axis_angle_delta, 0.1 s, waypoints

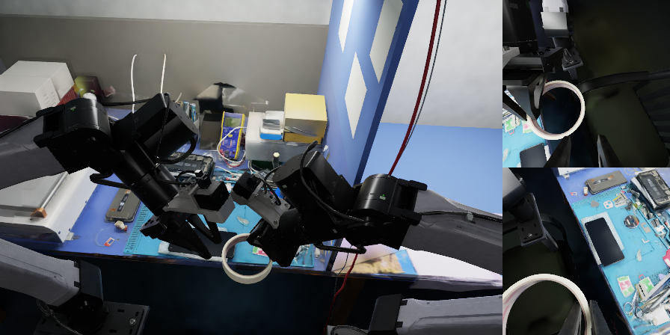R 99 -30 210, 25 65 -71, 93 -37 -2, 10. L 37 33 270, -27 -65 -72, -93 37 1, 28. Camera -245 -62 709, 72 8 -69, 11 -99 0

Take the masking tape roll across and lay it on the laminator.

right position: -0.1 -0.1 -0.1; rotation: 0.17 0.09 0.98 0.5; gripper: 0.3
left position: 0.0 -0.3 -0.2; rotation: -0.13 0.62 -0.77 0.2; gripper: 2.8
